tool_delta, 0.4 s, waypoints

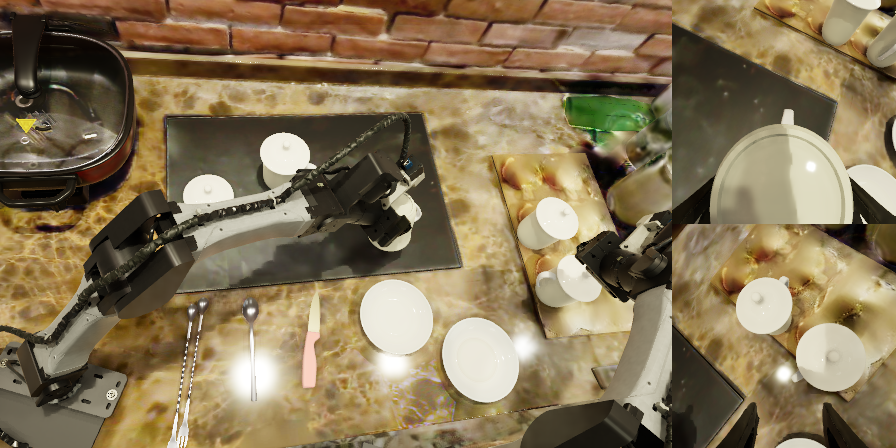R 587 645 275, 27 83 49, 74 16 -66, 48. L 254 725 369, 71 65 28, 51 -20 -84, 79. Camera 862, 18 89 41, 98 -20 0

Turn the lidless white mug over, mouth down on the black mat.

R493546553484491493501 L494506537509495519459
